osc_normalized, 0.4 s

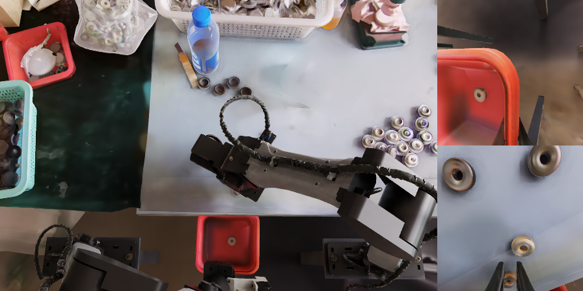R 169 -31 18, 8 -6 -99, -53 -85 1, 16. L -26 9 -64, 39 -24 -89, -91 4 -41, 9. Camera -1 8 864, 29 2 -96, 1 -100 -2

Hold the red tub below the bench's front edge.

[-0.001, -0.001, -0.002, 0.000, 0.000, 0.000, 0.70, 0.001, -0.009, 0.003, -0.001, 0.007, 0.003, 1.00]
